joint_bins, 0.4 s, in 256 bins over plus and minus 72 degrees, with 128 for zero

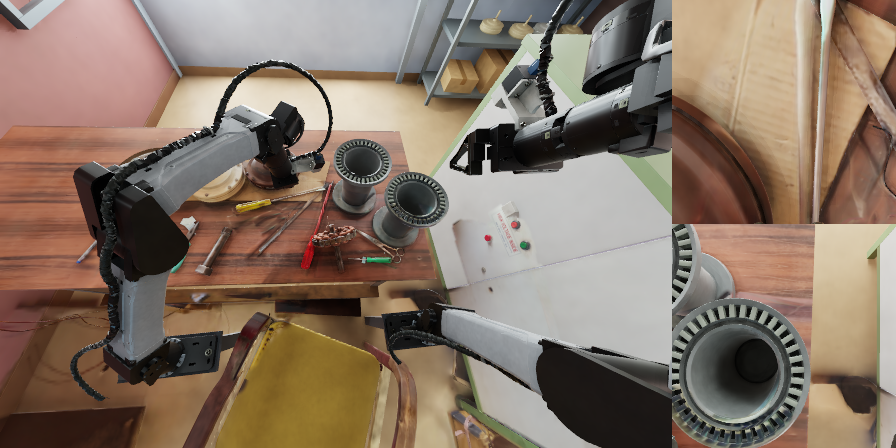R joints -13 78 99 -84 -7 -11, 279 -353 316, 46 1 -89, 0 -100 -2, 93. L joints -34 136 123 -64 -3 45, 432 27 81, 21 -8 -97, -96 -21 -19, 21. Camera 53 -57 588, 41 -8 -91, -9 -99 5

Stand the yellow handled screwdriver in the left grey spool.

128 128 128 128 128 128 255 128 127 125 134 130 127 61
